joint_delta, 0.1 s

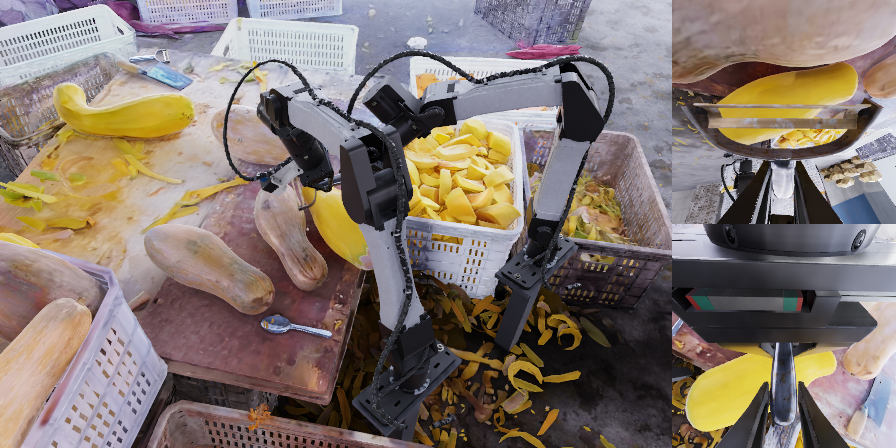R joints 34 91 73 -30 -9 -28, 346 49 512, 47 50 -73, 85 -47 22, 30. L joints -10 115 111 -84 24 -69, 370 87 498, -4 -41 -91, 86 -47 18, 23. Camera -281 673 1210, 53 -50 -69, -68 -73 1

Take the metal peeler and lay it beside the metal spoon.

R500495499496500500515 L500500500500500500494
